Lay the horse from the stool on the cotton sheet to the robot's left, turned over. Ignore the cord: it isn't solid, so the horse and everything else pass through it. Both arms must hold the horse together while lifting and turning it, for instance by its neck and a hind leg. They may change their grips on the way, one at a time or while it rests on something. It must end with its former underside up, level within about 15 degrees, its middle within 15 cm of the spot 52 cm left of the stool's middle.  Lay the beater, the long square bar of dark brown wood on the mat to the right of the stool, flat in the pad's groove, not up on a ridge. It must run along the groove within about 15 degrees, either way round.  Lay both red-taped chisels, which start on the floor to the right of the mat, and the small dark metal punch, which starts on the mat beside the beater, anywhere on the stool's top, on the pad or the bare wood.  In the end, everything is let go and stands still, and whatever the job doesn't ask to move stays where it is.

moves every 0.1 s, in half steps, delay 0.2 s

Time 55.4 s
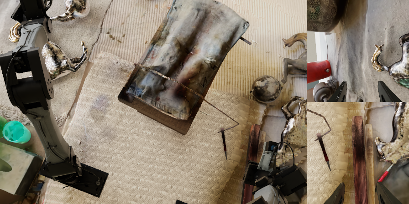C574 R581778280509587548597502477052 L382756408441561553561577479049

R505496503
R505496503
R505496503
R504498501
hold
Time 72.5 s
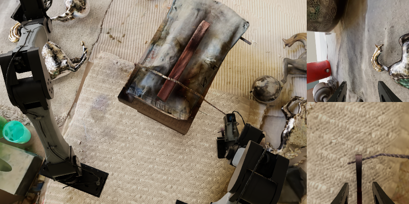C574 R560796303496592540600500509039 L382756408441561553561577479049

R499514494
R499516494
R500500500500500500500
R500500500500500500500
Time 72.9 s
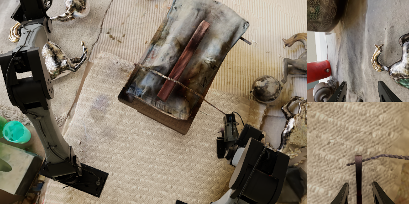C574 R560797303496591541600500509039 L382756408441561553561577479049

hold
hold
R500500500500500500461
R500500498500500500461
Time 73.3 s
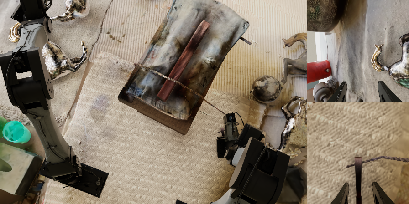C574 R560797304496591541600500510027 L382756408441561553561577479049

R502500498500500498486
R502500498500500498493
R502502498500500498493
R502500498500500498493
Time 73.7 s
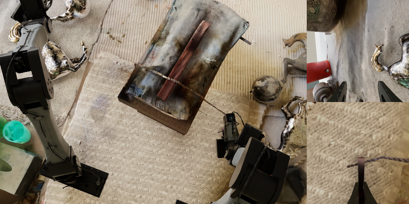C574 R560797304495591542600500510009 L382756408441561553561577479049

R500486498
R500470498
R502428510500500498493
R511390530501498496493
R527368572506496492493
